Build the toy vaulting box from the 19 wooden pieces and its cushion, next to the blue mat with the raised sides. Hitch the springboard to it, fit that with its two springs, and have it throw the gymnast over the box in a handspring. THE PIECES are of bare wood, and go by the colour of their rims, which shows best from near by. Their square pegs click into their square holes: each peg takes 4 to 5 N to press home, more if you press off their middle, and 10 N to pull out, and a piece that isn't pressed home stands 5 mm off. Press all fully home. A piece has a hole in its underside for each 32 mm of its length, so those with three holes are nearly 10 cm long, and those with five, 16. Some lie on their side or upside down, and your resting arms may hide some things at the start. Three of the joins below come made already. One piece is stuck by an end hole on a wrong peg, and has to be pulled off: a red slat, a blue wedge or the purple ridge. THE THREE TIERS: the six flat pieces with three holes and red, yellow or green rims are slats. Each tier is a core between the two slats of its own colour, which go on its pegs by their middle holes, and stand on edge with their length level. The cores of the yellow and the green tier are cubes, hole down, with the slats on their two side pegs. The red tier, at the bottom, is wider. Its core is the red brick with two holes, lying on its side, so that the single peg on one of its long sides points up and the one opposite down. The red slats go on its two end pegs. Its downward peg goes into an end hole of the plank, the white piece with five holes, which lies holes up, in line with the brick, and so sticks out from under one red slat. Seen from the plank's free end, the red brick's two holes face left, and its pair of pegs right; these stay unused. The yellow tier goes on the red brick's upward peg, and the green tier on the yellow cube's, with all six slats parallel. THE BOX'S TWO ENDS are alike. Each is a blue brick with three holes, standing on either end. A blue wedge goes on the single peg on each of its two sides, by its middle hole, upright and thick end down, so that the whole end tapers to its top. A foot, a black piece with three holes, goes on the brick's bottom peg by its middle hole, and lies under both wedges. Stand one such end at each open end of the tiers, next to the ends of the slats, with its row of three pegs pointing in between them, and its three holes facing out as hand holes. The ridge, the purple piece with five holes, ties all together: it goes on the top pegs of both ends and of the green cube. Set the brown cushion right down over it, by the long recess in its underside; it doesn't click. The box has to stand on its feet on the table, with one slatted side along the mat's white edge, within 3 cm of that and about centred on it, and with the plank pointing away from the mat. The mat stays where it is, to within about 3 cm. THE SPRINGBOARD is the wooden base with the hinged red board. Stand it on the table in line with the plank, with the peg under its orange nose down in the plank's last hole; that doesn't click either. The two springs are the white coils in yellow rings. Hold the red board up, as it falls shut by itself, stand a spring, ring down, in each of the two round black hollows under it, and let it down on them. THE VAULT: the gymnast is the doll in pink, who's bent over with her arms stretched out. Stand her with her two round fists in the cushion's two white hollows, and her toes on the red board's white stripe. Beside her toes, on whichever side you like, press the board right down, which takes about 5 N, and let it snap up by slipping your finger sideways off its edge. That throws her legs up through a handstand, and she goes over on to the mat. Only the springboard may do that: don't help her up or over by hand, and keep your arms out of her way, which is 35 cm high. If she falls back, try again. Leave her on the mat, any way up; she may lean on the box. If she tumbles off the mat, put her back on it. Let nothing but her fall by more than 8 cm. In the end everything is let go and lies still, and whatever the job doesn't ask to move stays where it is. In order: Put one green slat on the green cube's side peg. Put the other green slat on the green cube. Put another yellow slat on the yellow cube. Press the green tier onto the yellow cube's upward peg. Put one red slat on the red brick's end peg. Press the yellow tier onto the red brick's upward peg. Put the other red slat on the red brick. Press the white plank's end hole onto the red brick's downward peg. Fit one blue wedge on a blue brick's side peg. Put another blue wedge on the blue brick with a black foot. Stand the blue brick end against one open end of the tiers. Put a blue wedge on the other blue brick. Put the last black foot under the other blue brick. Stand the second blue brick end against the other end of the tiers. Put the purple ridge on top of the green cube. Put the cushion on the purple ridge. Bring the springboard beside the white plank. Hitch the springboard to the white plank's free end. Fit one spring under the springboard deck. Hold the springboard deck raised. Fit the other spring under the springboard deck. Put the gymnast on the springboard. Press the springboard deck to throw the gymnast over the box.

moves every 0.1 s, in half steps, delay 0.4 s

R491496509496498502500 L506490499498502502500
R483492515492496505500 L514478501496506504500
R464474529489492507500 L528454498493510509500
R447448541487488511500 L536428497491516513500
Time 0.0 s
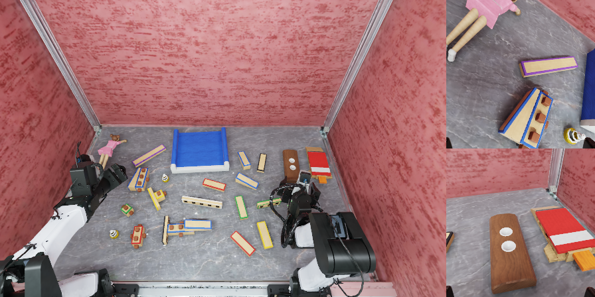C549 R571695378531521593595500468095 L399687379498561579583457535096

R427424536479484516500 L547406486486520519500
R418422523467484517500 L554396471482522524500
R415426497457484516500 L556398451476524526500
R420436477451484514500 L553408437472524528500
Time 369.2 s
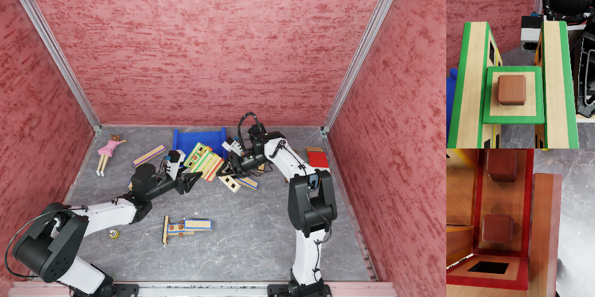C549 R497678372416553486547582531041 L476674379579517559561488422062

R547526510489510485500 L513540507487508517490
R555522511489510485500 L509552513486510527490
R567516510487508485500 L504572518481514538490
R579510513487508485500 L502592518478518548490
R585508513487508485500 L499610514473524555490
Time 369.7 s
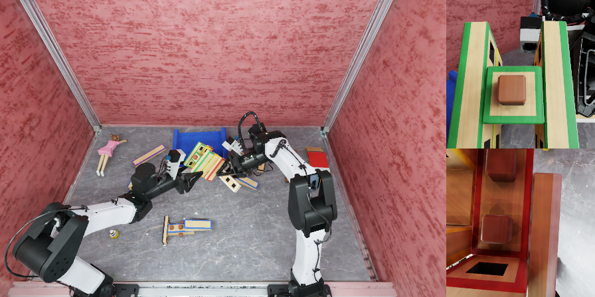C549 R498676373416553487547582532041 L477672380580516559560490421062

R585514509483508485500 L495632506465526559490
R564532503479506484500 L491650491458520552490
R546546500477504486500 L490654477455512540490
R538560503477504484500 L497628468459520536490
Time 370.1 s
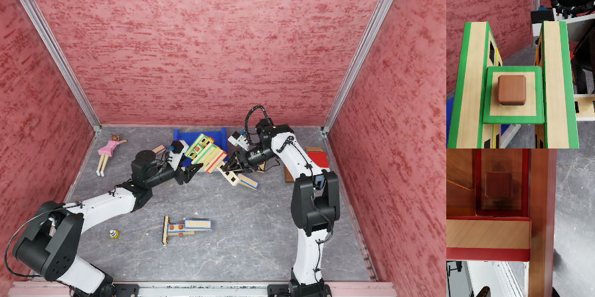C549 R505669375416554490548581535041 L478665386580520556557504418062

R543562508477506484500 L500594476467528537490
R539562511477506484500 L497576486469536539490
R537564513479508484500 L492570483467542537490
R535568513479508484500 L491578471461548535490
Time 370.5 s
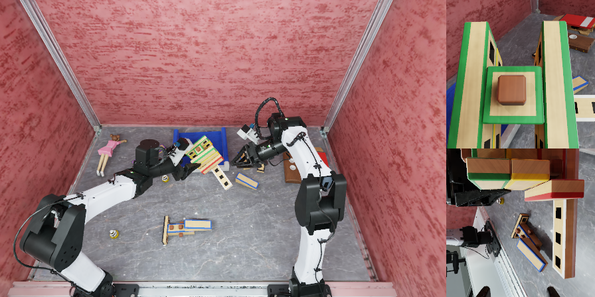C549 R510664374416554490547581536041 L474677389576541551552509415062

R533570513479508484500 L494586458453552534490
R533570513479508484500 L496594448448556529490
R533570513479508484500 L493596442446558523490
R533570515479508484500 L496600432447550515490
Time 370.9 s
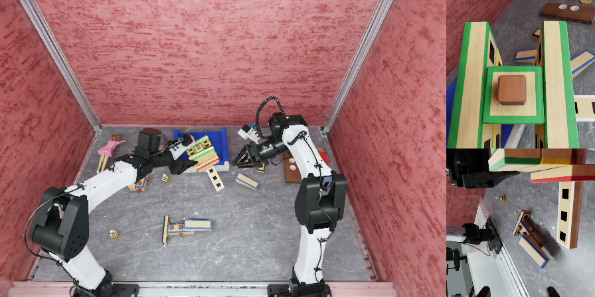C549 R510663373416554489547581536041 L471676396572554544540519410062

R533570515479508484500 L501598424448538506490
R533570515479508484500 L509590417450530502490
R534570517479508484500 L516576424453524496490
R534570517479508484500 L516566434455520494490
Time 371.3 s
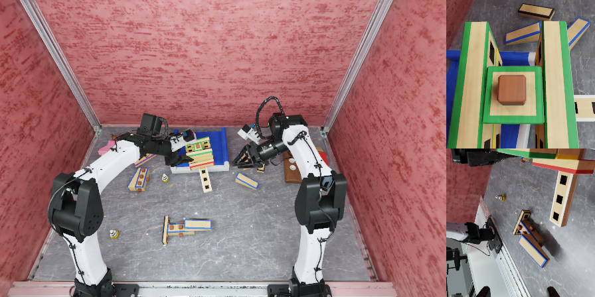C549 R511663373416554489547581536041 L468680401569568527518520404062

R534570517479508484500 L517562438457514492490
R534570517479508484500 L517560440457512492490
R532570517481510486500 L519560440459510491490
R534570517481510486500 L521558438457508492490
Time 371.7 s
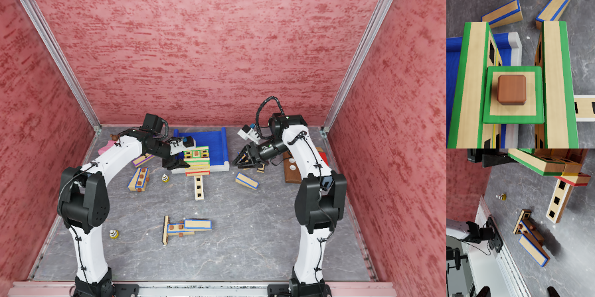C549 R511663373416554488547581535041 L467687398567572517508516402062

R534570517481510484500 L521556438457508490490
R533570515479510484500 L519556438457508490490
R531572515479508484500 L519556438457506490490
R531570515479508484500 L519556438457506492490
